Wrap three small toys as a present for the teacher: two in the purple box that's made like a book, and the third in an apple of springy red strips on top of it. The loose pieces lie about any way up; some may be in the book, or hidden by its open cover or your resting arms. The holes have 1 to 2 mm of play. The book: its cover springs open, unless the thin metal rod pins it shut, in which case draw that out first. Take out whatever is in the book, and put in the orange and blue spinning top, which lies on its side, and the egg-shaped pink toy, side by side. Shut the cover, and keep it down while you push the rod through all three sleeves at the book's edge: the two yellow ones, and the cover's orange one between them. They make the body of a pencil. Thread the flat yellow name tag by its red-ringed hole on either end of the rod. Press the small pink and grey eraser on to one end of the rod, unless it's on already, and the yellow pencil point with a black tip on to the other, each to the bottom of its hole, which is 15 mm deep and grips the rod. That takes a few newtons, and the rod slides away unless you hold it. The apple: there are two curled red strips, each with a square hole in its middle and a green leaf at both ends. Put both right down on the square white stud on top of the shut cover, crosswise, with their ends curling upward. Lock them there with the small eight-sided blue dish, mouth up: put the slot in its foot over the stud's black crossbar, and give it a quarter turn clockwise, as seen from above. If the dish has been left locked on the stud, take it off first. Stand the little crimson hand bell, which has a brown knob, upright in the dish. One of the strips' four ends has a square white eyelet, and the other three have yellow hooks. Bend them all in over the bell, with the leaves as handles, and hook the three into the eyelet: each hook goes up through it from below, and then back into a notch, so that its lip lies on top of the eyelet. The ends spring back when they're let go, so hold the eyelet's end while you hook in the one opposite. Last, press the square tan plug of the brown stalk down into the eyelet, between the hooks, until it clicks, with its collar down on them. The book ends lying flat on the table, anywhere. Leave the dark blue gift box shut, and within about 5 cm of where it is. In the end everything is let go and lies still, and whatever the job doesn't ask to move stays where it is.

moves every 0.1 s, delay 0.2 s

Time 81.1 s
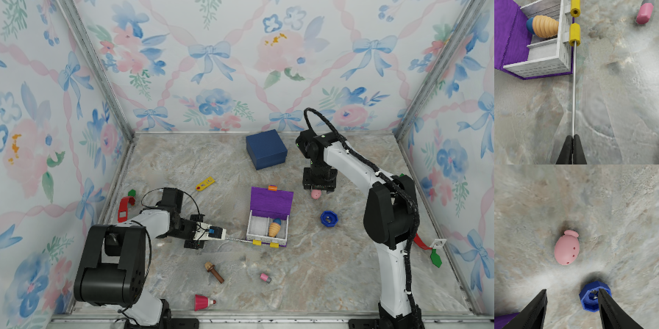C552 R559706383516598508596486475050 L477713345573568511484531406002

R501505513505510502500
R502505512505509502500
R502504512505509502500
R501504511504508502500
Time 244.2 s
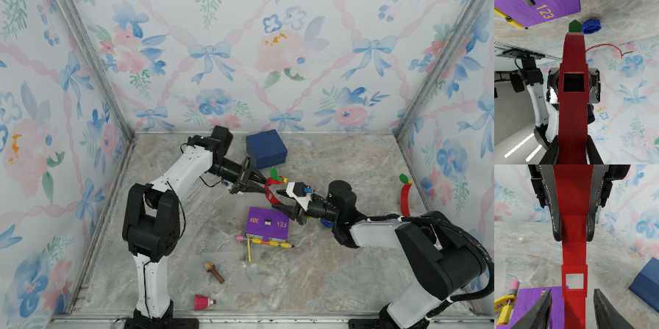C552 R519685363408517536534485593041 L515671362590536474533483593023

R491496504
R491495504 L500501500500500500490
R493492504
R494489505503500502500 L500501500500500500504
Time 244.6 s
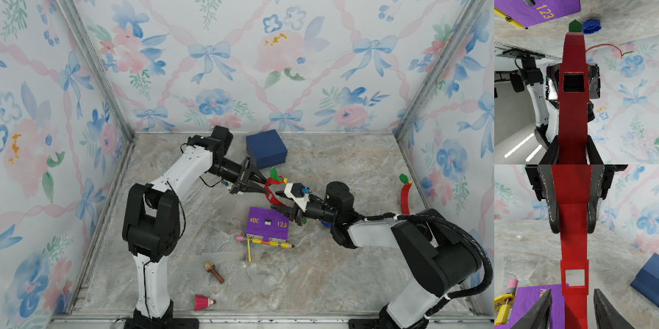C552 R518687363409518536534486593041 L515671362590536474533483593023

R495488505504500502500
R495489504504500502500 L500501500500500500490
R495489504503500501500
R495491503
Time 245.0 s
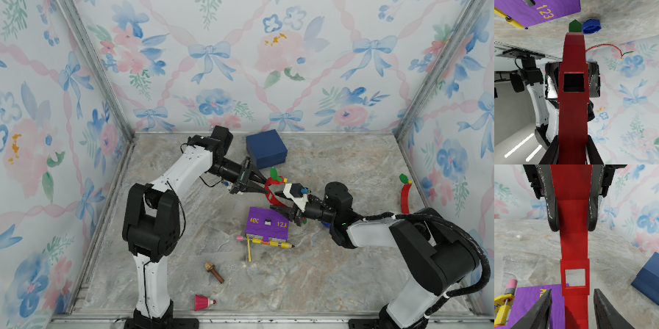C552 R517686364409517537535485593041 L515671362590536474533483593023

R497494502 L500501500500500500504
hold
L500501500500500500490
hold
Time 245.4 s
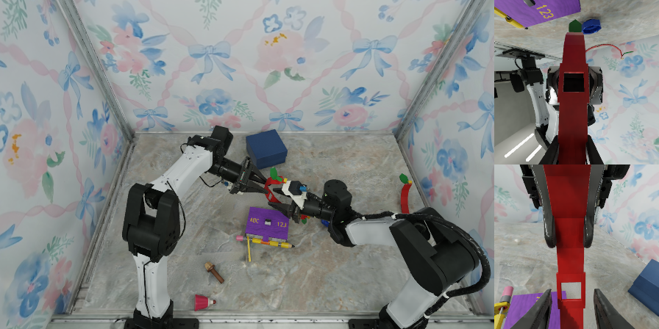C552 R516684365409516537535483592041 L515671362590536474533483593023

R500501499500500500482
R500501499500499500482 L500501500500500500504
R500501499500499500490
L500501500499500500490
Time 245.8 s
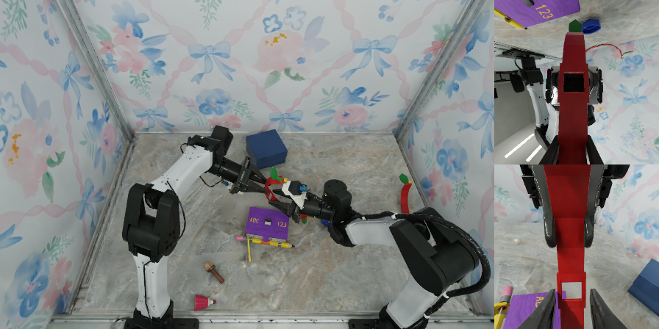C552 R516684365409516537535483592027 L515671362590536474533483593023

hold
hold
R500500499500500500506 L500501500499500500504
hold
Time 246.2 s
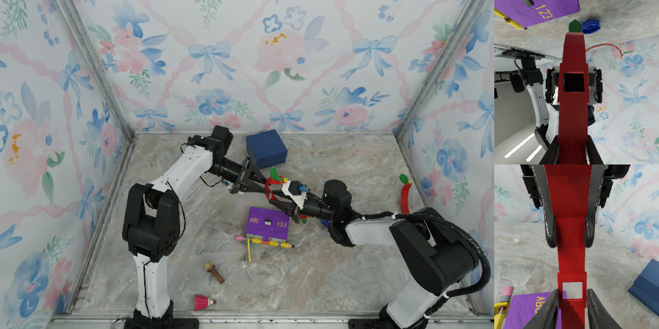C552 R516684365409516537535483592028 L515671362590536474533483593023

L500501500499500500490
hold
L492498502499499500515
L486496504499499500515
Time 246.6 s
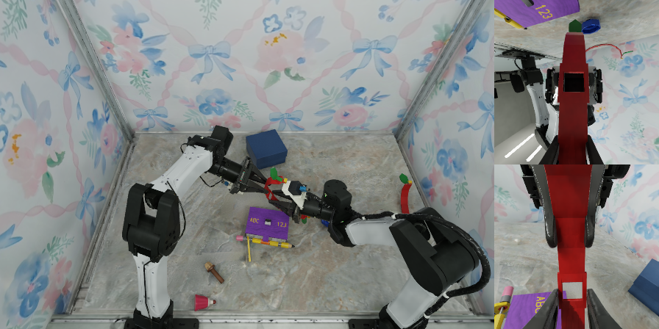C552 R516684365409516537535483592028 L515671362590536474533483593023

L483494505499499500512
L485494506
L486495505
L489499504
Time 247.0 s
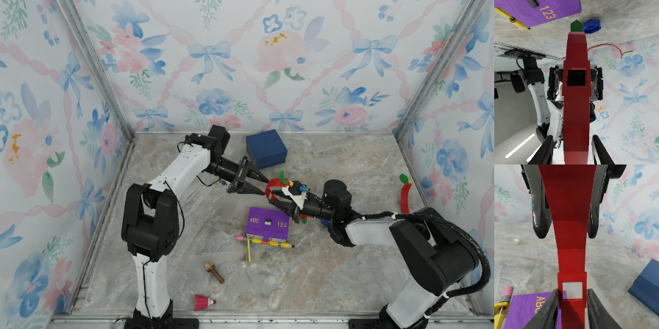C552 R516684365409516537535483592028 L511669363590536476533481592037

L489499504
L489499505
L489499504
L490499504
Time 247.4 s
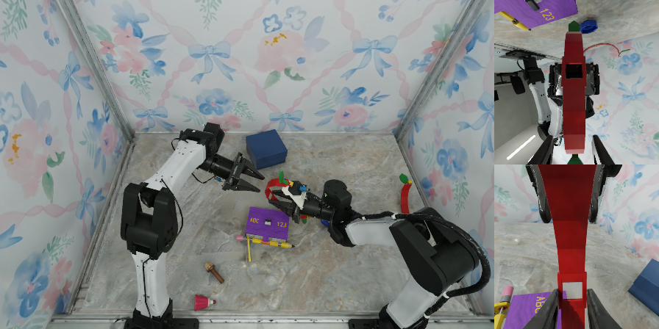C552 R516684365409516537535483592028 L509668363590536475533481592037

L492499503
L494500503
L496501503
L497501503
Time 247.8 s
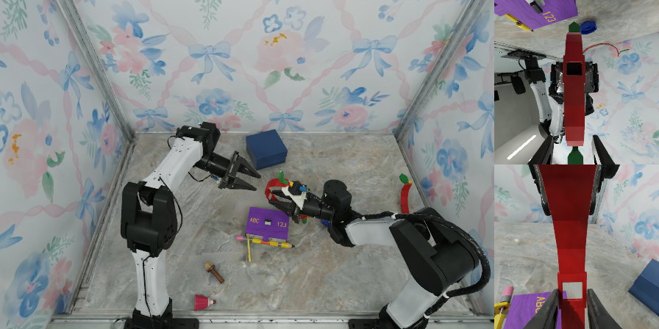C552 R516685364409516537535484592028 L507667364590536475533480592037

L498502504
L498501504
L498501503
hold
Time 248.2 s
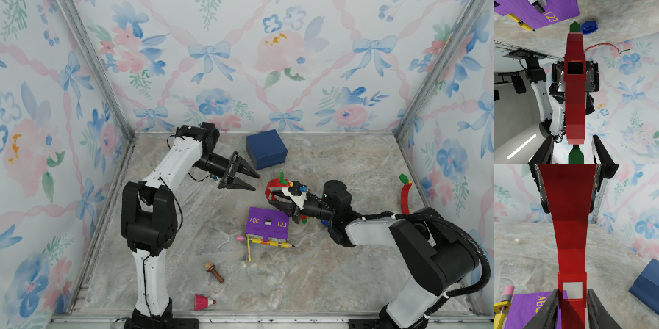C552 R516685364409516537535484592028 L506667364590536475533481592037

hold
L501498500
hold
hold
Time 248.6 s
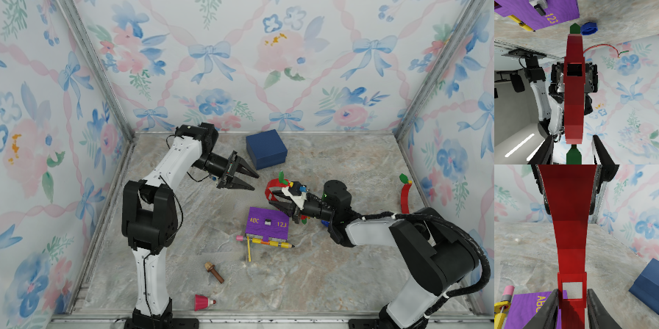C552 R516685364409516537535484592028 L506668364590536475533483593037

hold
hold
R501490498497500493500 L487500493505500507500
R501480496495500486500 L473499487510500514500
R501479498496500487500 L474499487509500514500
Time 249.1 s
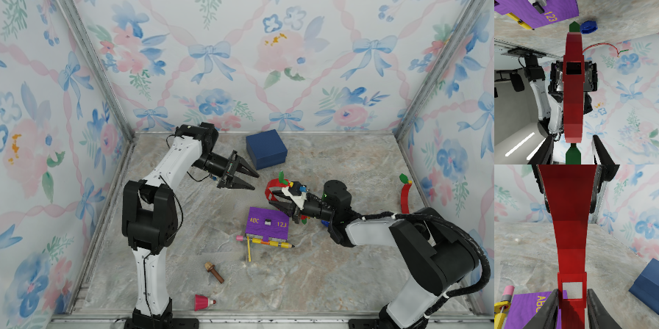C552 R516685364409518537534485593028 L506667364590535475533482593037

R500490500495500484500 L466502481512499518500
R501518498490500479500 L463508476513500521500
R501528497489500481500 L469511479511500519500
R502523496490499480500 L465514482512500521500
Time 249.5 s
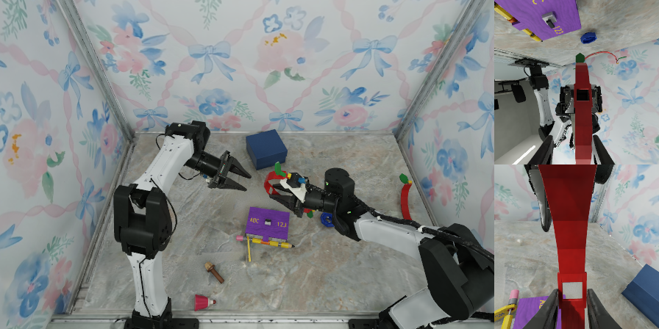C552 R516677363411529536532483593027 L498667361586547479534479592037

R502520497491499479500 L462519482513500523500
R501514499493499483500 L467519484511500520500
R501515497493499481500 L464518485513500522500
R503521495490499479500 L461519486515500523500
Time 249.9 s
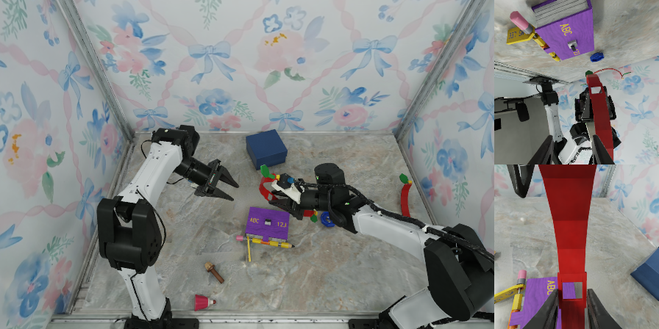C552 R515681362417546532529485595027 L488671355577562484537477590037

R503519497491499481500 L465519488513500521500
R503519497491499480500 L461519488513500522500
R505522495490499478500 L459520489514500524500
R504520495491499481500 L464519490511500522500
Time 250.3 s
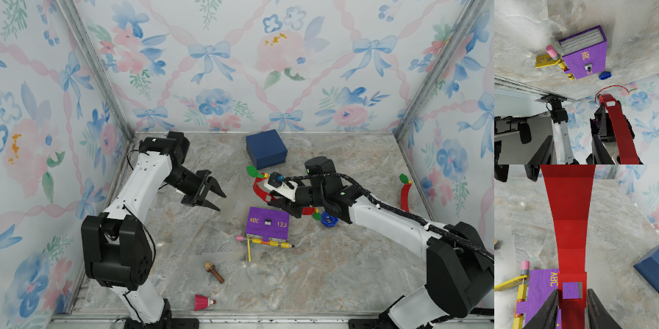C552 R515683361427562528526487596027 L479675350565575492541475588037

R505521494490499480500 L461518489512499524500
R506523493489499479500 L457519488512499525500
R505520495491499482500 L461518489510499522500
R505521493490498480500 L458518490511499524500
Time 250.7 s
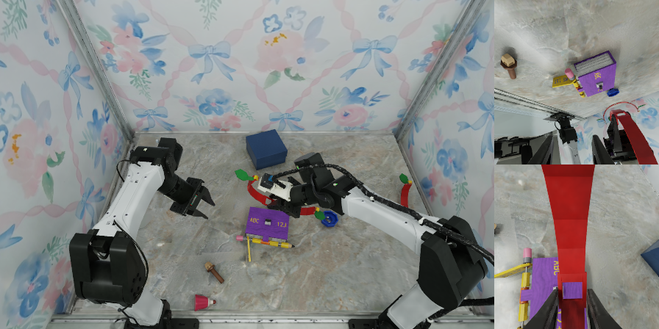C552 R514686360437574523524490597027 L471679346553585497544475586037

R507523491489499478500 L456519491512499526500
R506520493491498481500 L461518492510499523500
R507523491490498481500 L458516492510498524500
R510524491490499480500 L458516494510498525500
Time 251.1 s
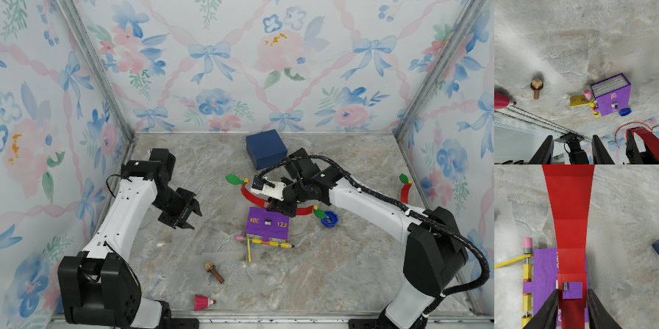C552 R513690359449584518521492597027 L461684341538592503547478585037

R508522493490499481500 L459517492509498524500
R508521492491498483500 L462515494508499522500
R509519491492499485500 L466513498508499520500
R509517492493499487500 L470512500507499518500
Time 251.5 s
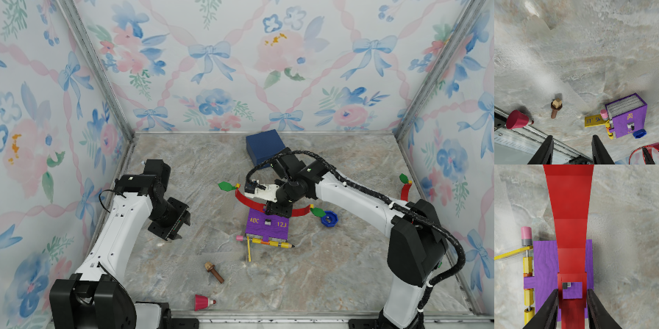C552 R513694358462592512520496598027 L453688337523597509550481585037

R508515493493499489500 L474510501507499516500
R507514494494499491500 L476508501506499514500
R506513495494499491500 L478507502506499513500
R505513495494499492500 L479507501506499512500
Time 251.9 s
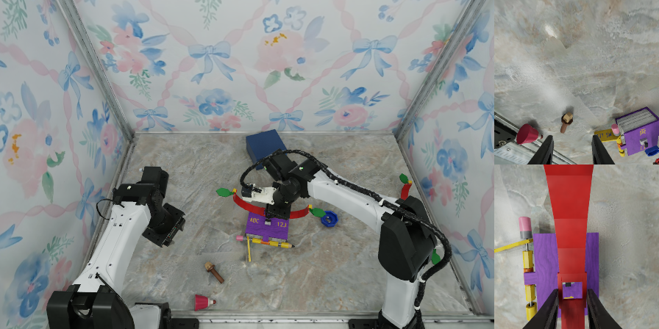C552 R514697357469595509519497598027 L449691335514598511551483584037

R504512495494499492500 L479507501506499512500
R505512494494499492500 L479506501505499512500
R506511494495499493500 L482504503505499511500
R506509494495499494500 L484503504505499510500
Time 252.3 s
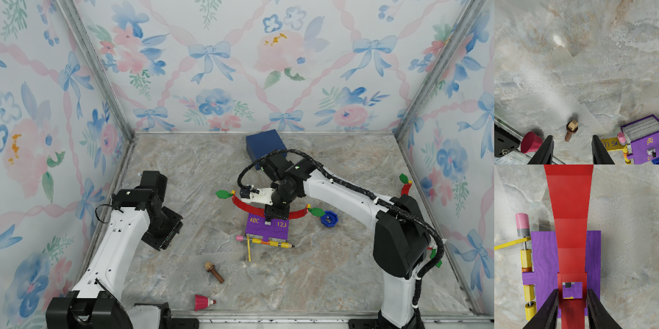C552 R514699357472596507519498598027 L446693334510599512552484584037

R506508495495500495500 L486502503505499509500
R505508495495500495500 L487501503504499508500
R505508496495500495500 L488501503504499508500
R504507496496499496500 L488501503504499508500
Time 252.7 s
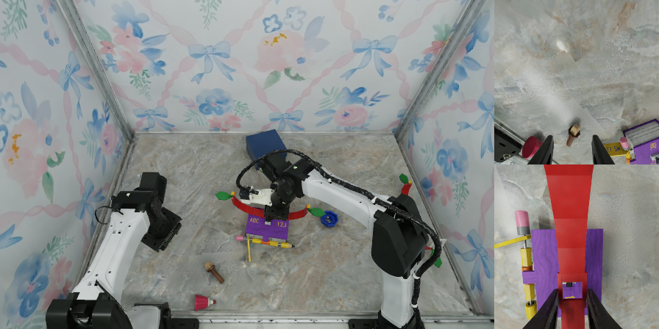C552 R515699357474596506519498598027 L445693334508599513552485584037

R504505496497499497500 L489501503503499507500
R503502497 L492500502502499505500
L495500502501500503500
L498500501
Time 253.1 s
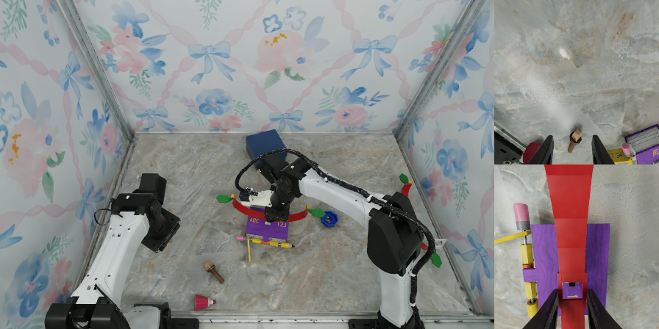C552 R516701356478597503519501598027 L443693335502599516552485584037

hold
hold
hold
hold
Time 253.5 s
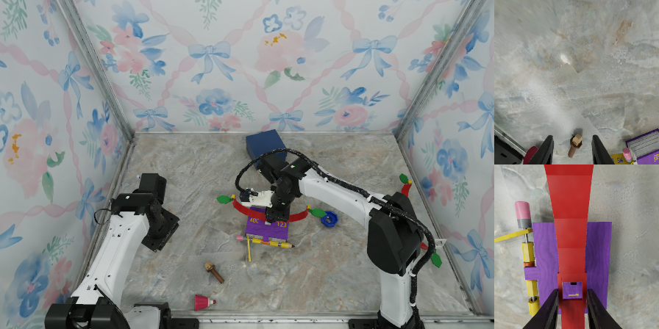C552 R516701356478597503518501598027 L442693335501599517552485584037

R500502502501501501500
R501505503
R501507503
R501510502501501502500
R502513501
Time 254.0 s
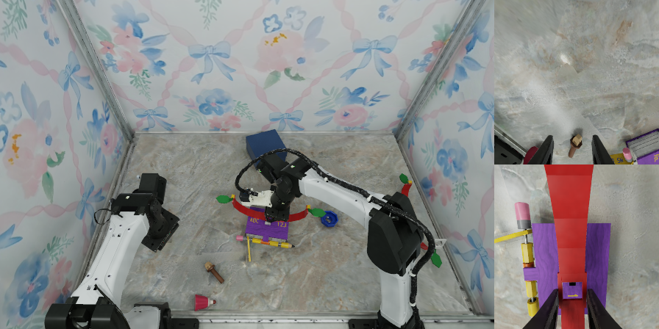C552 R515701356477597504518501598027 L442693335501599517552485584037

R503513500
R501508501
R501505501
R501504501
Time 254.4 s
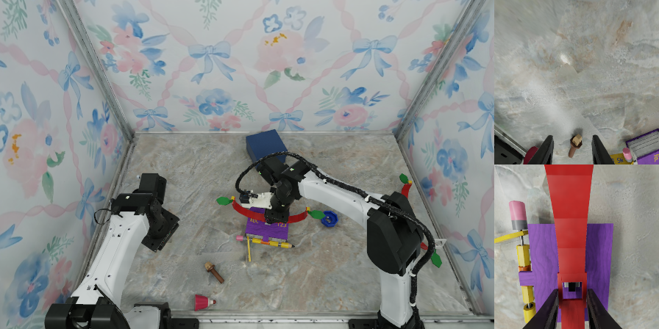C552 R515704356477597504518500598027 L442693335501599517552485584037

R503504500
R503504499
R503504499
R502502499
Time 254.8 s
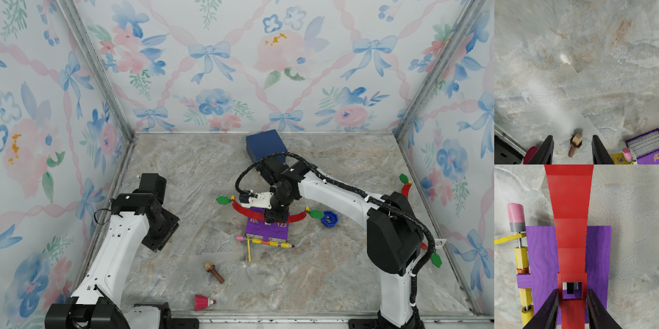C552 R515704356476597504518500598027 L442693335501599517552485584037

hold
hold
hold
hold
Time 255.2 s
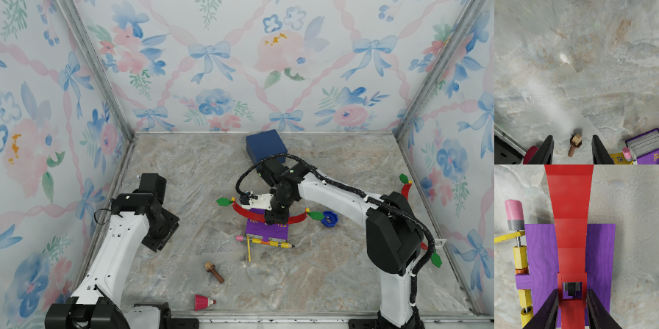C552 R515705356477597504518500598027 L442693335501599517552485584037

R500498500
R500498499
R500498500
R500498500
R499497500
R499497500
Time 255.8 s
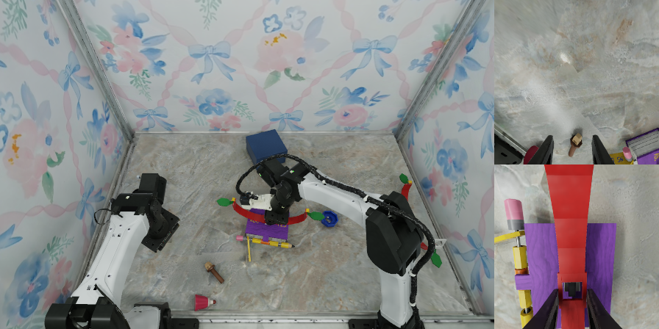C552 R515705356476597504518501598027 L442694335501599516552486584037

R499497500
R499497500
R499497500
R499497500
R500497500
R500498500
R500498500
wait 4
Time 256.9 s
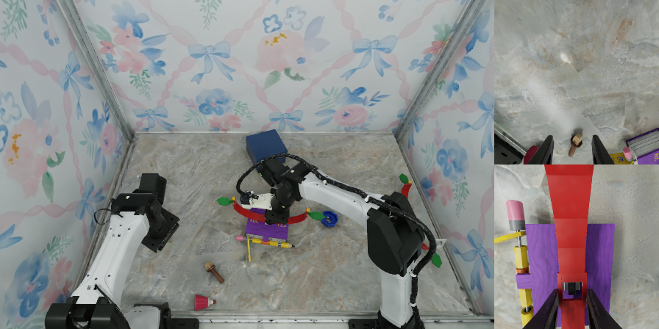C552 R515705356476597504518500598027 L442694335501599516552486584037

R500503500
R500505500
R500508500
R500510500
R500512499
R500512500
R500513500
R499513500
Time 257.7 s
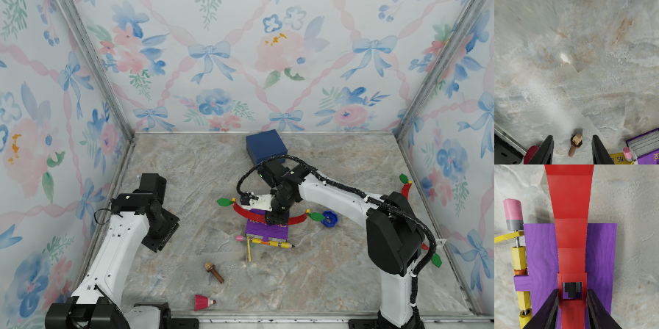C552 R516706356476597504518500598027 L442694335501599516552486584037

R499512500
R499510500
R500509500
R500509500
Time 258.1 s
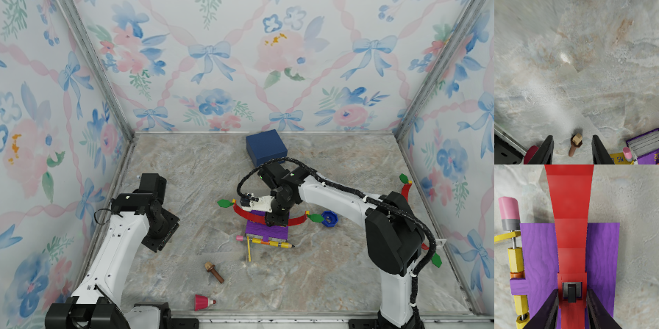C552 R515708356475597505518500598027 L442694335501599516552486584037

R500508499
R500508499
R501507499
R501507500
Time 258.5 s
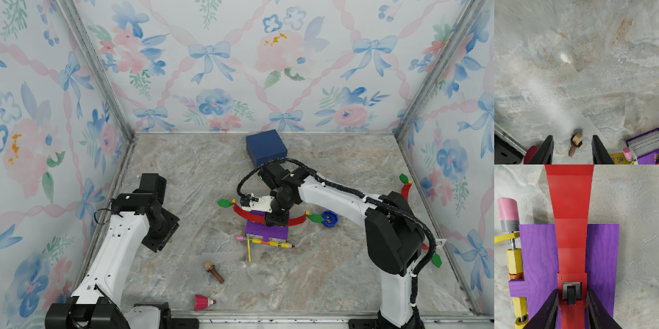C552 R515708356475597505518500598027 L442694335501599516552486584037

R501506500
R500505500
R500504500
R501503500
R501502500
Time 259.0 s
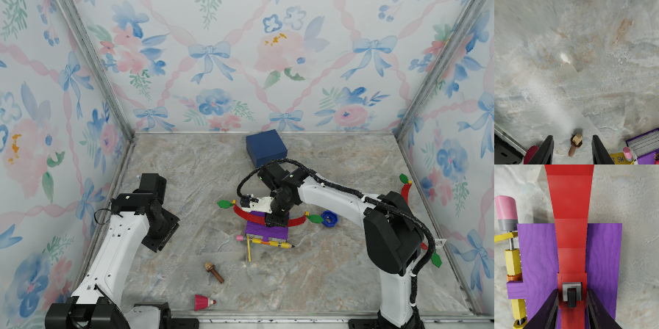C552 R515709356475597504518500598027 L442693335501599516552486584037

R501502500
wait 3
R500502500499500499515
R500502500499500499515
R501501499499500499510
R502502498
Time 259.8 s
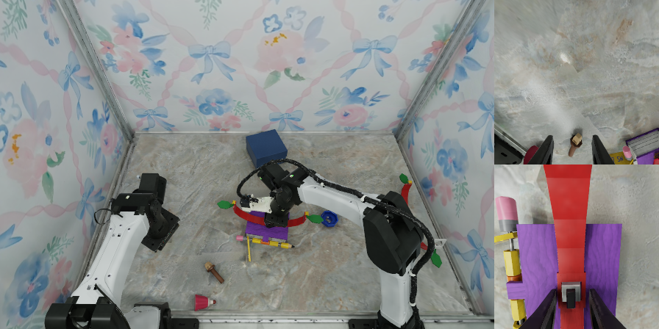C552 R515709357475597505518500598041 L442693335501599516552486584037

R502502498
R502502498
R502501498
R502501498
R502501498
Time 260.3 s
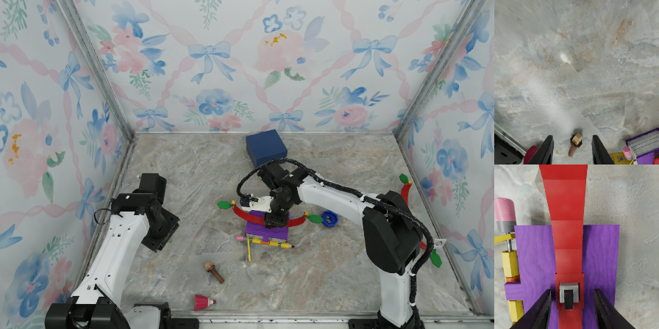C552 R515709357475597505518500598041 L442693335501599516552486584037

R502501498
R502501498
R502501498
R502501498
R501501498
R501501499
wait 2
R500492499
R501483499
R501474499
R500466501
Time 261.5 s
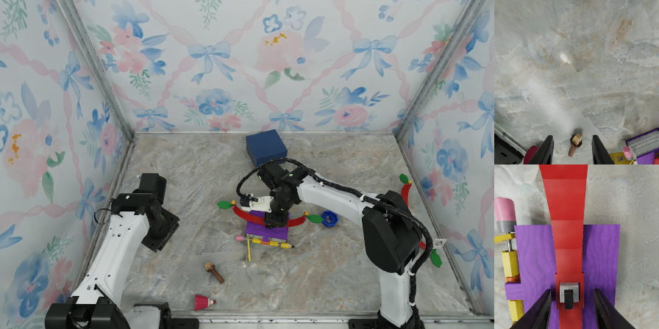C552 R516709355478597502518503598041 L442693335501599516552486584037

R495457505504500504500
R493452505506499504500
R496437505506500504500
R499422506506501504500
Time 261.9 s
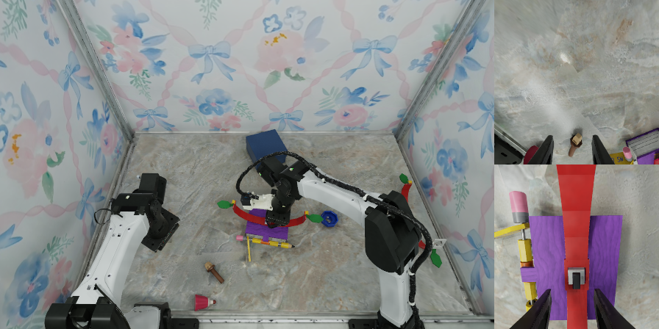C552 R517703355480598499518504598041 L442693335501599516552486584037

R516418506506507504500
R535426502504512503500
R549448497502515501500
R552455499504517502500
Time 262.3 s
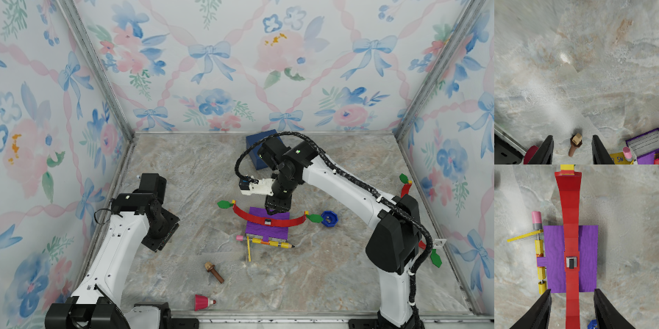C552 R518685356478598502521503598041 L442693335501599516552486584037

R548458500506517504500
R533468499506512503500
R532475501507512503500
R534479503507513503500
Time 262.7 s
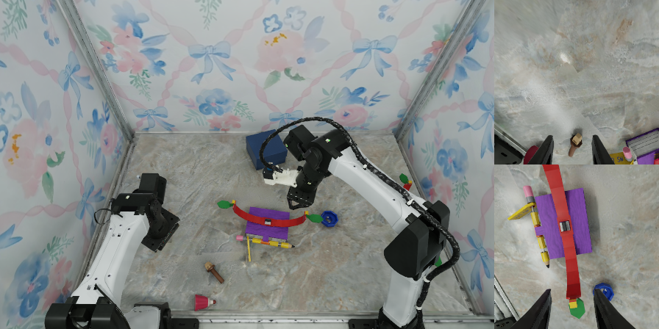C552 R534677356480598503538505592042 L442693335501599516552486584037

R542479503508516503500
R532475507510513504500
R532477506510512504505
R534481506510513504505
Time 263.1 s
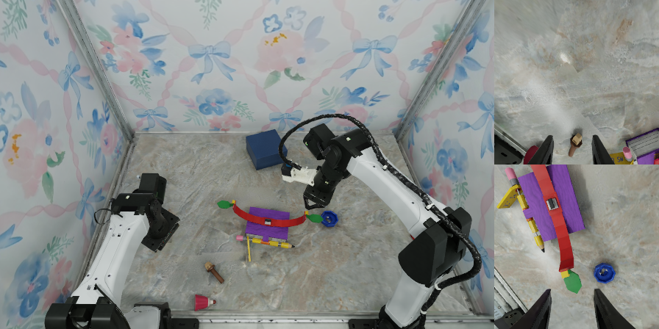C552 R547676355482598504551506586042 L442693335501599516552486584037

R541485505509515503500
R531483507510512503500
R529483508511512503500
R531487508511512503500
